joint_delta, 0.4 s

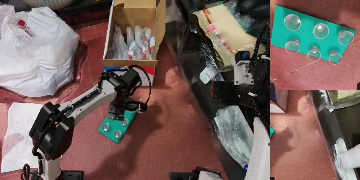R joints -13 76 99 -83 -6 -12, 272 -324 466, 50 -1 -87, 1 -100 1, 94. L joints -40 117 90 -63 0 61, 294 34 204, -1 1 -100, -98 19 1, 93. Camera 17 -36 1055, 39 1 -92, 1 -100 0

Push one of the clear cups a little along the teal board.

L500502504494500503501
